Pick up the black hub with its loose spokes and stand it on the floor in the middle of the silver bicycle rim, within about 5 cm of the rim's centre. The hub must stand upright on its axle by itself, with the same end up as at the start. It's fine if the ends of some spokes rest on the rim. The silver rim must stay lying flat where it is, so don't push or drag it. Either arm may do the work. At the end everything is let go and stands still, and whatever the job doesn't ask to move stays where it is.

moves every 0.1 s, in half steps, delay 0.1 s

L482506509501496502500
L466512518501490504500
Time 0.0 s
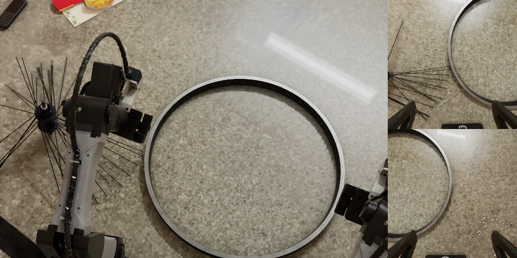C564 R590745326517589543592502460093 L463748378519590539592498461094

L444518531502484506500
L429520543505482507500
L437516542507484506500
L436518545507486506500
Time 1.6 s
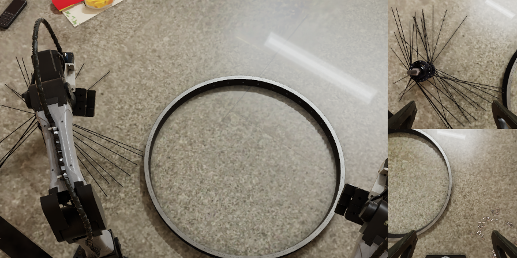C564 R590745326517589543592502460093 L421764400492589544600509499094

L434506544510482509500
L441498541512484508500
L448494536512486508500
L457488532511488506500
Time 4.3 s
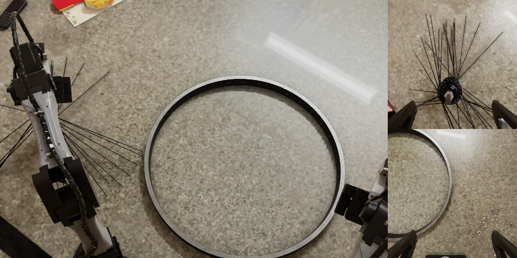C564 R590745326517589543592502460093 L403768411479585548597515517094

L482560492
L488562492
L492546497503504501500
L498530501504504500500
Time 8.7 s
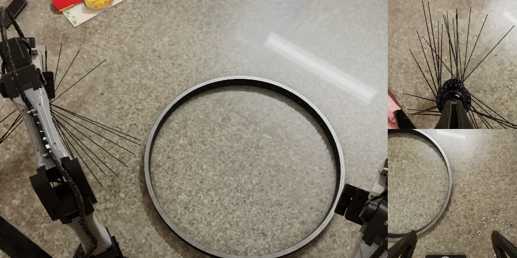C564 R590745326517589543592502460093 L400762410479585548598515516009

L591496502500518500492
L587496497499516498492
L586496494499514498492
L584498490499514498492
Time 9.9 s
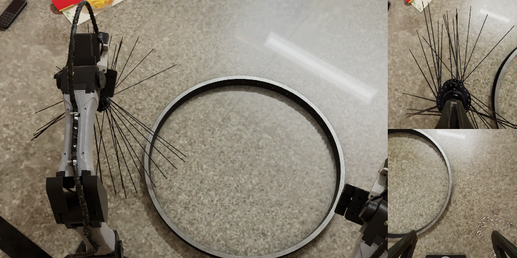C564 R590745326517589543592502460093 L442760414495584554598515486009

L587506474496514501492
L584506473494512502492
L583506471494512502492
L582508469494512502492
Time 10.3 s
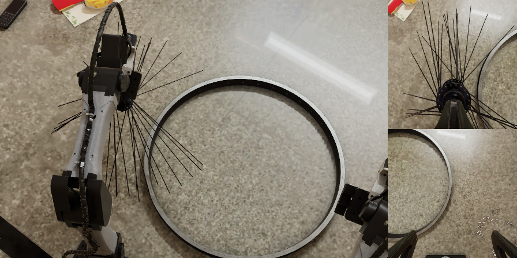C564 R590745326517589543592502460093 L457759413501584554596515475009

L580508468494512502492
L578508469494512502492
L577508467495512504492
L576508470495512504492
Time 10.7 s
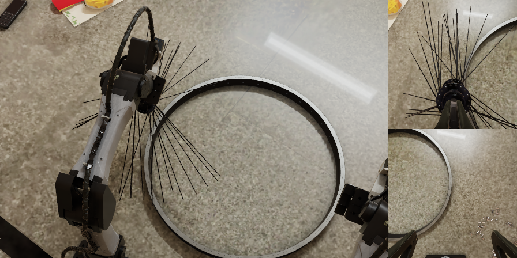C564 R590745326517589543592502460093 L473759411507584554593514465009

L578508469495512504492
L576508470495512504492
L577508471494512507492
L577512471494512507492
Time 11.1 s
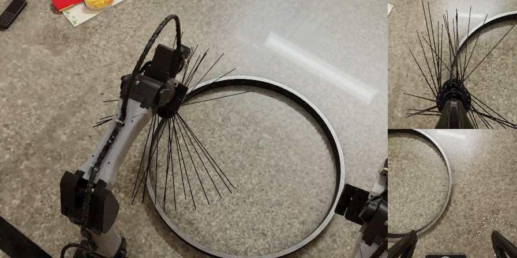C564 R590745326517589543592502460093 L487759406513583553589514456009

L577516471494512507492
L575520468494512507492
L572518465495512509492
L572516465497512508492
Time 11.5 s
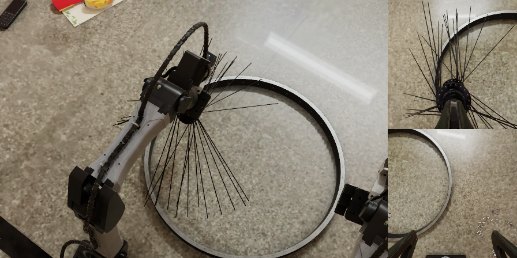C564 R590745326517589543592502460093 L501759401519584552583514447009

L571514463497512508492
L570516459497512508492
L569516457497512508492
L568518455497512508492
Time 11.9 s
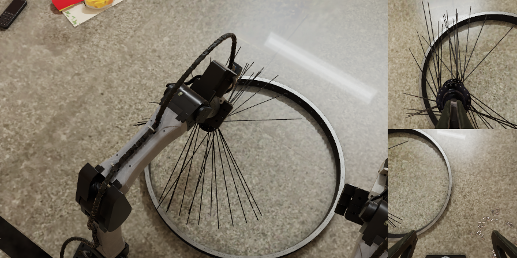C564 R590745326517589543592502460093 L515759395525583549577514438009

L566520454497512510492
L566522454497510510492
L556522458497508510492
L553532459497504510492
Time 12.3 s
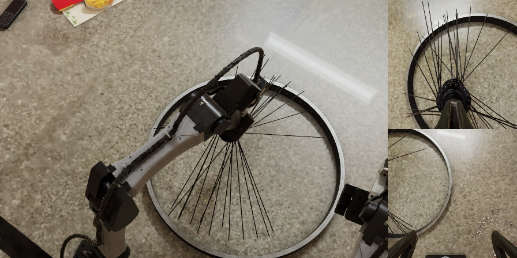C564 R590745326517589543592502460093 L528760387530583546571514430009

L551540460497498510492
L537552470500494511492
L529562480501492508492
L511564496503492507492
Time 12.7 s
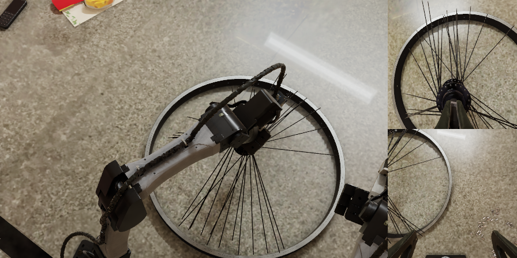C564 R590745326517589543592502460093 L537764380531585544567513427009

L498572505503490507492
L490556506502492510492
L488548507503492507492
L490540508505494507492
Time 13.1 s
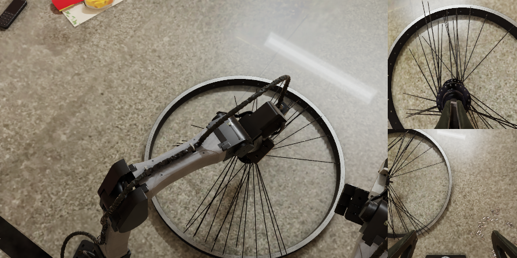C564 R590745326517589543592502460093 L539771378530585543568513427009

L490542506505494507492
L486540503503494507492
L484536504503494507492
L484534504503494507492
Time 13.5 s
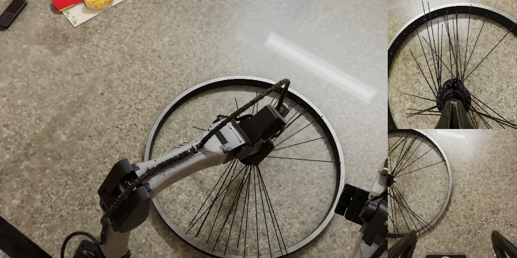C564 R590745326517589543592502460093 L540775379530585544568513428009

L484530502503494507492
L484530502503494507492
L481532501504494509492
L481528501502494510492
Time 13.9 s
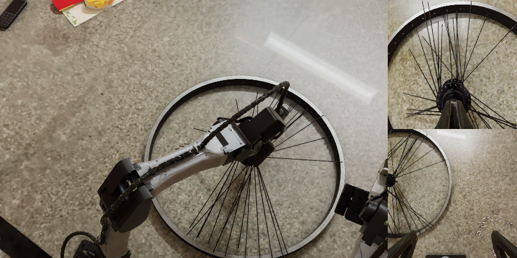C564 R590745326517589543592502460093 L540778379531584544568513428009

L481524501502494510492
L480520499502496510492
L481520501502496510492
L480520499502496510492
L480520499502496510492
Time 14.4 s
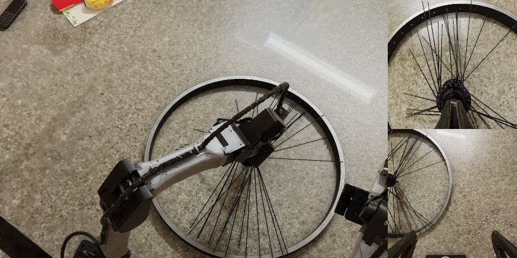C564 R590745326517589543592502460093 L540779379531584544568512428009

L481518501502496510492
L481514501502496510492
L485508500503496507492
L487508499503498507492
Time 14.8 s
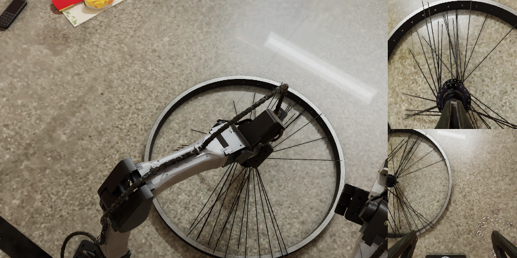C564 R590745326517589543592502460093 L539780379529585544569513429009

L487506501502498506492
L487506501500500506492
L491506499
L493506499
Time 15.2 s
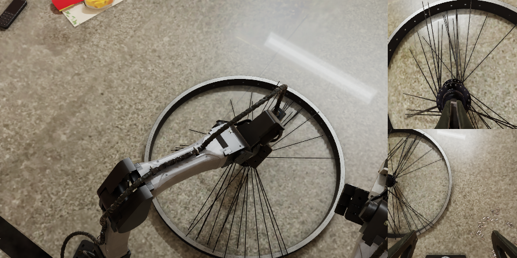C564 R590745326517589543592502460093 L539780379528584546570515430009

L495506498
L495504498
L494504496
L495504498
L497504497
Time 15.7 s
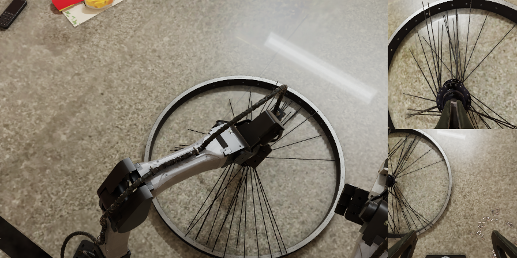C564 R590745326517589543592502460093 L538780380527584546570516430009

L499504496
L500504496
L500504496
L500504496
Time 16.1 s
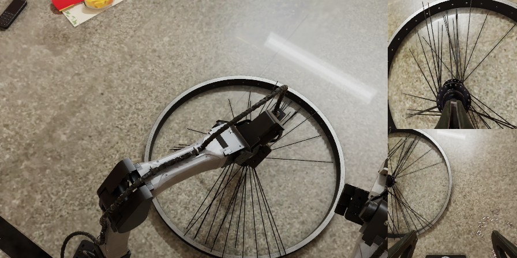C564 R590745326517589543592502460093 L538780380527584546570516430009

L499504496
L499504498
L499504498
L500504496498500501528
L500504496498500501528
L502504495497500499522
L506504493494498496500
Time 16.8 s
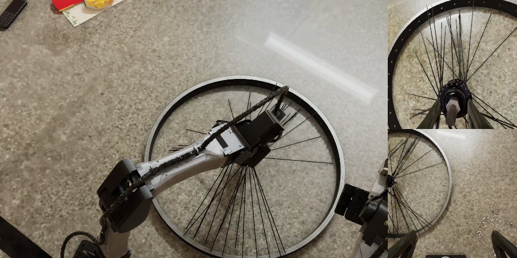C564 R590745326517589543592502460093 L537780380525584548569520430035

L506504493493498494500
L506504493493500494500
L504490490494500496540
L503476486496500495540
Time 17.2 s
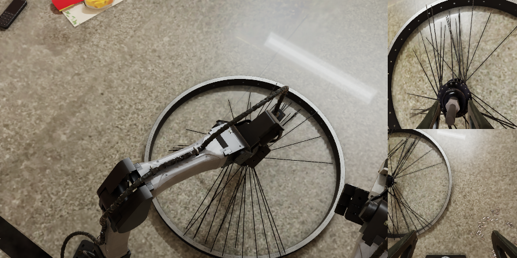C564 R590745326517589543592502460093 L537780380525584547569519430045

L497446482497500497540
L493418483498498494519
L491392478500498494510
L486384469
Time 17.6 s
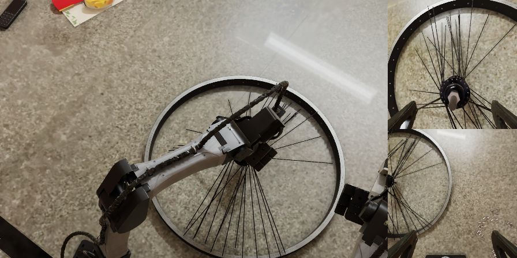C564 R590745326517589543592502460093 L536774379526585546570517430092

L482404466
L479428470
L478468478495500509500
L484492487495498509500
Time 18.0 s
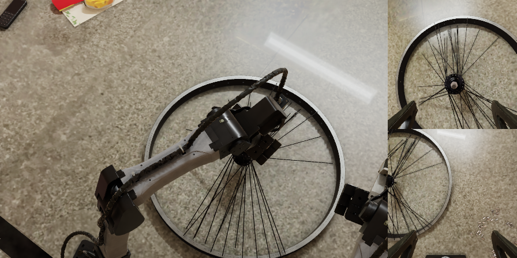C564 R590745326517589543592502460093 L536756375529583547570515430093

L491508493497498508500
L497508497
L502506499
L503504501
